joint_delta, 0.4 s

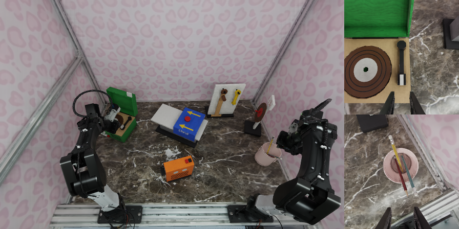R joints -33 79 84 -80 0 1, 232 -448 227, 22 -14 -97, -54 -84 0, 31. L joints 19 95 74 -37 25 35, 417 369 155, 59 -25 -77, -40 -92 0, 21. Camera -111 64 887, 64 -1 -77, -1 -100 0

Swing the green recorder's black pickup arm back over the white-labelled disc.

R500500500500500500499 L481540474575488483499
